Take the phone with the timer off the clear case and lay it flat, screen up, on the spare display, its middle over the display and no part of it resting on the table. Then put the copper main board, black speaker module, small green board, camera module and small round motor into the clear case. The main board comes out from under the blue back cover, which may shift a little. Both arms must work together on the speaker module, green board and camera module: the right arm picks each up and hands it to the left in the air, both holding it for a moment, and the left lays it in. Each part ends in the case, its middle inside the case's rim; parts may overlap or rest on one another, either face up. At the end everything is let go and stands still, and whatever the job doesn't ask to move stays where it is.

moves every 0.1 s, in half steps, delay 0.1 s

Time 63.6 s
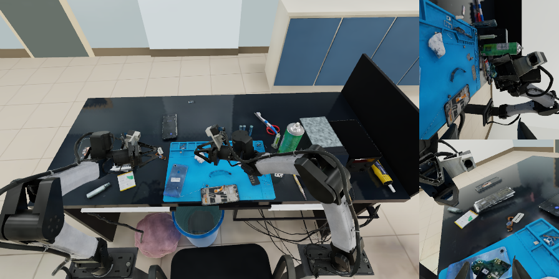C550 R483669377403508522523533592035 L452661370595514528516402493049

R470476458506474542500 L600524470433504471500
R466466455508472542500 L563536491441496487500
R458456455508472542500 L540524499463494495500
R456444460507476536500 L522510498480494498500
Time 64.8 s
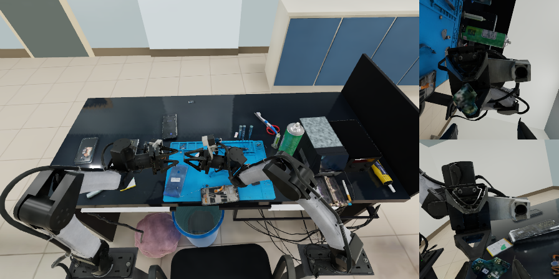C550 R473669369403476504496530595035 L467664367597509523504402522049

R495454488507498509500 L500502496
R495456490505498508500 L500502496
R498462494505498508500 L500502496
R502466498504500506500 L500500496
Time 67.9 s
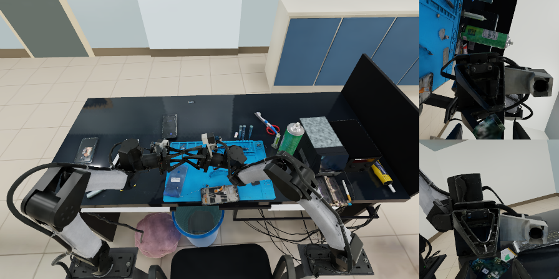C550 R472663367404472502494527596035 L474665367597510523504403522041

hold
hold
L500498500500500500495
L500500500500500500495
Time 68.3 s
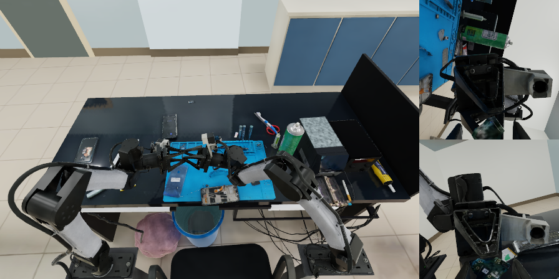C550 R472663367404472502494527596035 L474665368597509523504402522039

L500500500500500500495
L500500500500500500495
L500500500500500500495
L500500500500500500495
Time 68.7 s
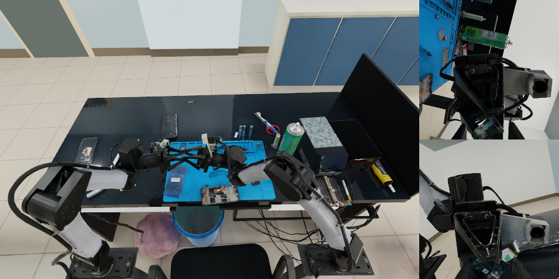C550 R472663367404472502494527596035 L474665368597509523504402522032

L498500500500500500495
L500500500500500500495
L500500500500500500495
L498500500500500500495
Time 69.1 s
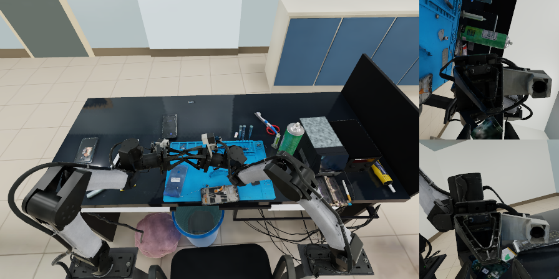C550 R472663367404472502494527596035 L474665368597509523504403522025

L500500500500500500495
L500500500500500500495
L500500500500500500495
L498500500500500500508
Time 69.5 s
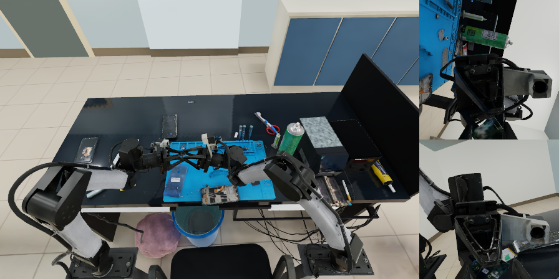C550 R472663367404472502494527596035 L474665368597509523504403522024

hold
hold
hold
hold
R500502500500500498516
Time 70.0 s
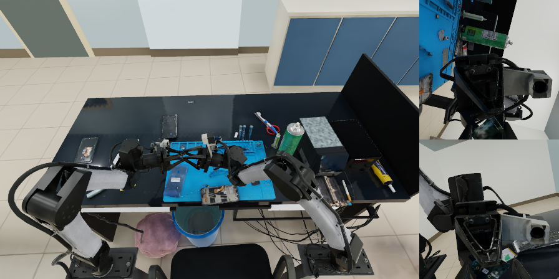C550 R472663367404472502494527596035 L474665368597509523504403522024

R500502500500500498516
R500500500500500500509
R500496500
R500496500
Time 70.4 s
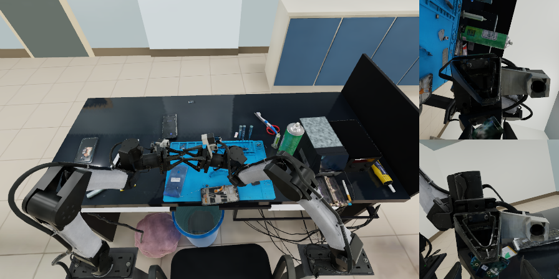C550 R472664367404473502494528596050 L474665368597509523504403522024

R500496500
R506498501 L490498497
R512500501 L477496494
R522504498 L457496488
R530508497 L438494481
R540506503 L418494477502502502500
R551504508 L406496476502506504500
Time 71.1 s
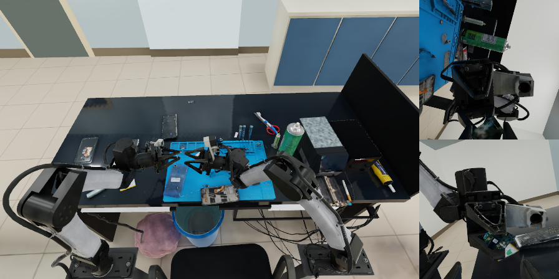C550 R476666365404472501493527596050 L465665369596510526504403524024

R559508511499500494500 L391500487507508513500
R563512511501498488500 L383500498514510521500
R561510511506496475495 L383480520537514535500
R557512509511494465495 L383466542560520545500
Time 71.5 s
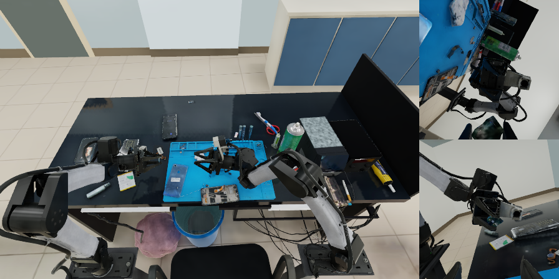C550 R486670368402480502496531595048 L445670368593527524513413547024

R552506504521492462500 L382480558569524558500
R548500500529488463500 L369506567562522567500
R544500498533486463500 L360522572561522575500
R544502500535486465500 L361530568551520578500
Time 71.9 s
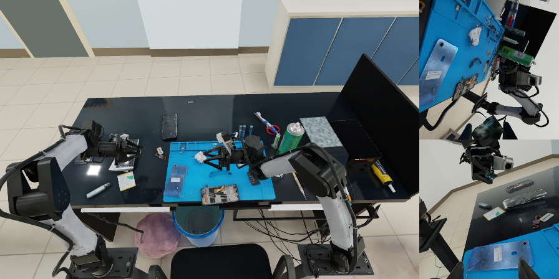C550 R494673370400508498501534594046 L426666378585546524539413530024

R543498506539486467495 L367534559537518577500
R539490515542484468495 L366536555524512576500
R536478523546484470495 L362538554516510575500
R532472527548484472500 L360538552512506573500
